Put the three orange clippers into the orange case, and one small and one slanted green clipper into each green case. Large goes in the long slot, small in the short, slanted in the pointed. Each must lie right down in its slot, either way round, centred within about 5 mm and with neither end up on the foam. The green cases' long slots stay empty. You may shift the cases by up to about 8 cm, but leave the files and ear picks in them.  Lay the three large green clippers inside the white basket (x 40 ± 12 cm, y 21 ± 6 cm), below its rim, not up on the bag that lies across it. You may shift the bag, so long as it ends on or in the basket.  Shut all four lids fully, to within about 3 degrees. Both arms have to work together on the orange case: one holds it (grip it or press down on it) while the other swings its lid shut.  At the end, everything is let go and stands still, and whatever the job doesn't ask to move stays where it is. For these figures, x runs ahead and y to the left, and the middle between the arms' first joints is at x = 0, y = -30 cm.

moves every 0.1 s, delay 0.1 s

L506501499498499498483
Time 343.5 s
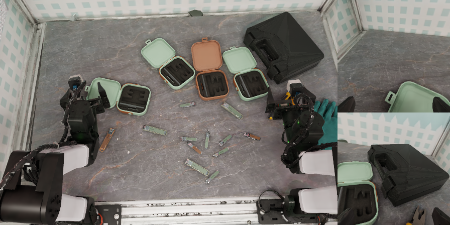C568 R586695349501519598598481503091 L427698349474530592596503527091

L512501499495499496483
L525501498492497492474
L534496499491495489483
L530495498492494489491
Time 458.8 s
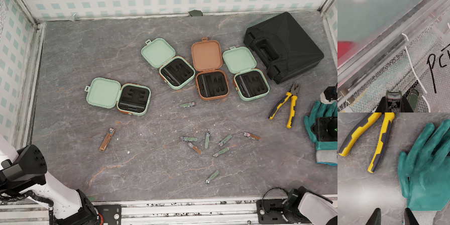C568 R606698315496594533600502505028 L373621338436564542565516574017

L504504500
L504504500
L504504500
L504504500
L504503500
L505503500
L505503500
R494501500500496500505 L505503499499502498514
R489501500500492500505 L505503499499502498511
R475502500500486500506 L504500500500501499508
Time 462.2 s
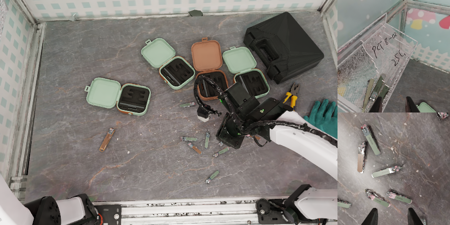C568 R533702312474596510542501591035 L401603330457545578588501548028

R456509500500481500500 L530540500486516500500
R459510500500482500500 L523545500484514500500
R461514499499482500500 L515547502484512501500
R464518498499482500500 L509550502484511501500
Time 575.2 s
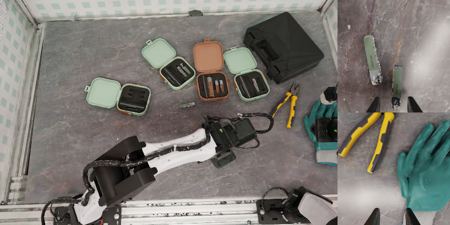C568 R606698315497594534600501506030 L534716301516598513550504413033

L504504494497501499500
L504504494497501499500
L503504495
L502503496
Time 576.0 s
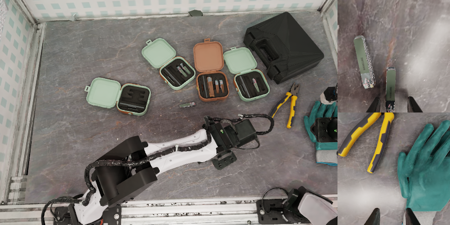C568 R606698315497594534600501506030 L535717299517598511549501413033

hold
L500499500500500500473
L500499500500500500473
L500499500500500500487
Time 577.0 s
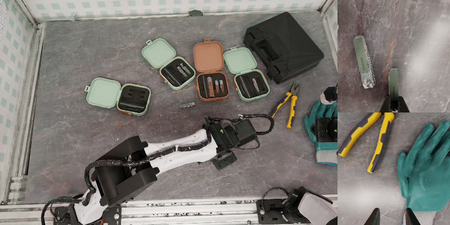C568 R606698315497594534600501506030 L535717299517598510549501413010

L500459501
L497453502501501500490
L492453503501502500490
L477463511500507502491
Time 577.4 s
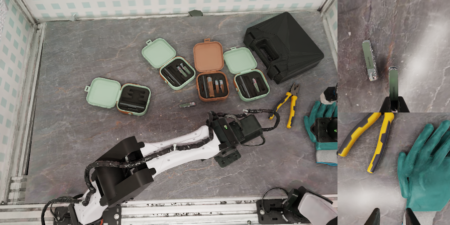C568 R606698315497594534600501506030 L536710300517598510548501413010

L467471519500511503491
L459479528501512503491
L457485530501512502491
L457489526501513502491
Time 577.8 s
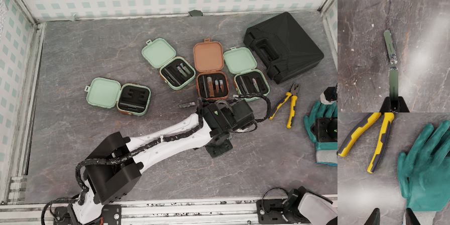C568 R606698315497594534600501506030 L528704306515599508542502409010

L460490523500514502491
L462489524500515502491
L462489524501515502491
L460489523501514502491
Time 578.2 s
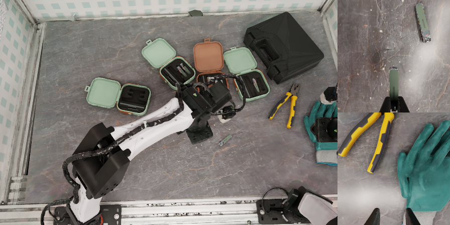C568 R606698315497594534600501506030 L516704316512599506533502406010

L460489522500514502491
L460489522500514501491
L461489522500515501491
L461489522500515502491
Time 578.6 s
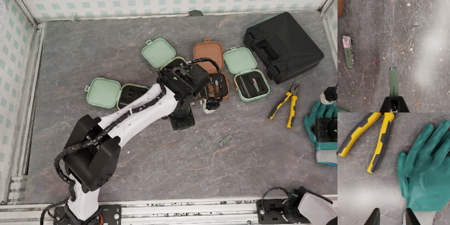C568 R606698315497594534600501506030 L504704325510599505523503403010

L461489521500515502491
L462489522500515502491
L463489524500515501491
L464490525500514502491
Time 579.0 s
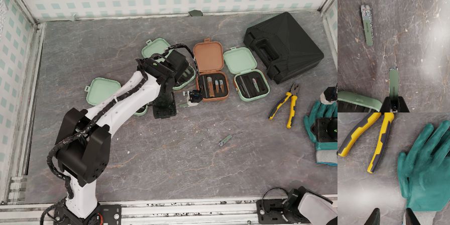C568 R606698315497594534600501506030 L492703333508600504512503401010

L464495524499514502491
L463499523498515503491
L462502522497515504491
L463505521497514504491
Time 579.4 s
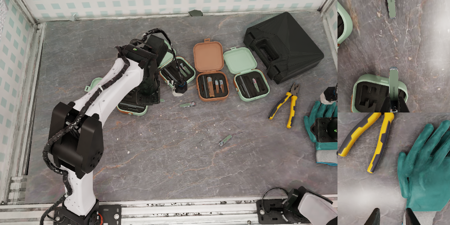C568 R606698315497594534600501506030 L480702342507600504501504400010

L466507519498514504491
L470508515498513504491
L474506512498511504491
L483502506498508503491
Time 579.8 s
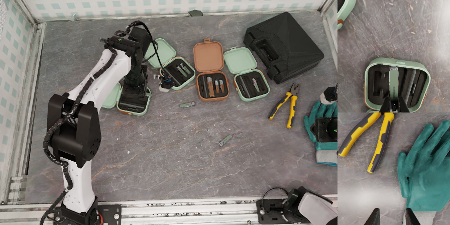C568 R606698315497594534600501506030 L471704349505600503490503401010

L486504504498507503491
L488505502498506502491
L488507503498505502491
L487507504498504502491
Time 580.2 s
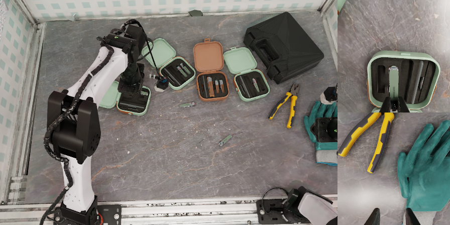C568 R606698315497594534600501506030 L468706351504600502484503401010

L488507504499504502491
L490506505499503502491
L492504504
L493505503
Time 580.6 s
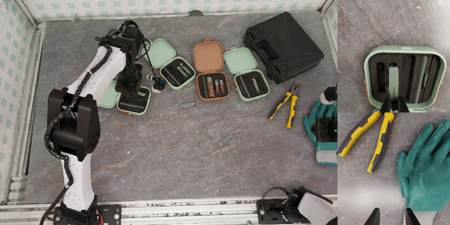C568 R606698315497594534600501506030 L465708352503600501480501402010

L494505503
L495504502
L495503501
L494503500
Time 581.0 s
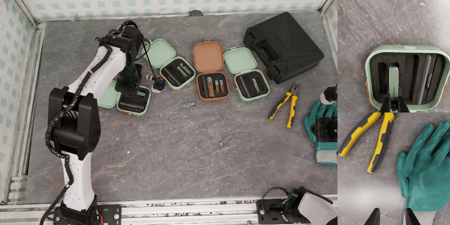C568 R606698315497594534600501506030 L465709353502600501479502402010

L494503499
L494503499
L494503499
L495502498
L497501498
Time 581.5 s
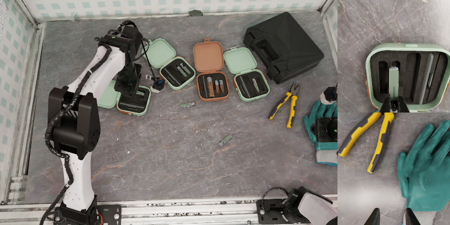C568 R606698315497594534600501506030 L464710354502600501480502402010

L499500498
L500500497
L500500497
L500500498
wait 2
